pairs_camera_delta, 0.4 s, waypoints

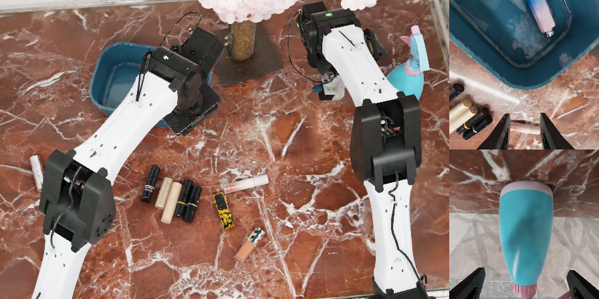R 322 -149 1192, 81 13 58, -14 -91 40, 87. L -57 -59 1164, 10 25 96, 77 -63 9, 36. Camera 1149, 0 -40 -92

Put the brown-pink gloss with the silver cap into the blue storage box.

R: position x=+0 y=+0 z=+0 grip=+1 | L: position x=+33 y=+57 z=-46 rotation rx=+0.0 ry=+7.5 rz=+22.0 grip=+1
